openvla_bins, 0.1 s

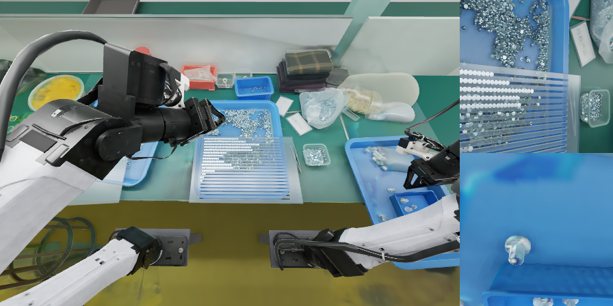R 532 93 494, 2 64 77, 99 -10 6, 27. L -45 -67 398, 56 -15 82, 77 -29 -57, 62. Camera 559, 0 -41 -91

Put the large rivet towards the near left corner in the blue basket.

125 125 131 124 127 129 79 128 128 128 128 128 128 172
